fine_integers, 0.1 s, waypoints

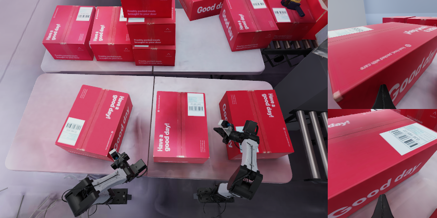R 343 -309 189, 49 74 -47, 83 -56 -1, 0. L 236 278 151, 79 60 -12, 61 -79 -2, 0. Camera -17 0 1248, 42 -1 -91, -1 -100 1
34314,-30869,18911,-20628,-10966,-12417,0,23604,27832,15130,-19713,-6461,-17273,0

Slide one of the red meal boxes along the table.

34325,-30874,18896,-20676,-10915,-12394,0,22775,31390,15850,-18536,-6080,-16382,0
